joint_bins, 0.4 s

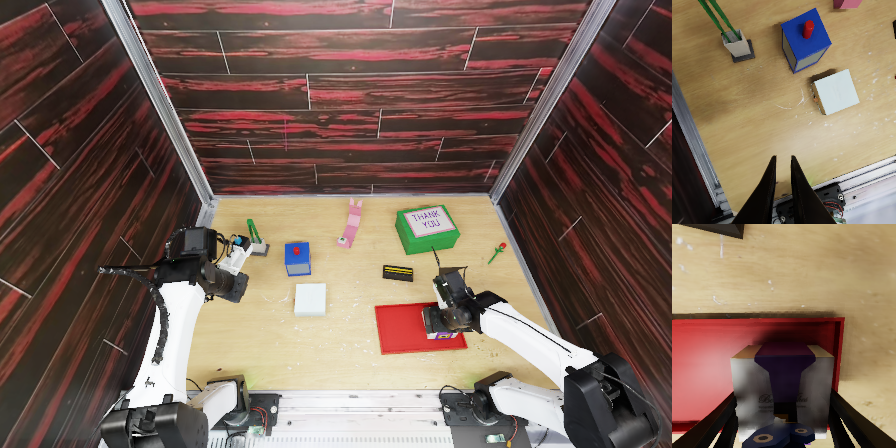R joints 21 68 34 -41 5 18, 209 -238 37, 27 1 -96, 5 -100 0, 78. L joints 6 65 65 -68 11 25, 245 301 191, 38 -15 -91, -36 -93 1, 17. Camera -123 50 883, 64 1 -77, 0 -100 -1

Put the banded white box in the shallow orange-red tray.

128 127 130 128 128 128 254 128 128 128 128 128 128 49
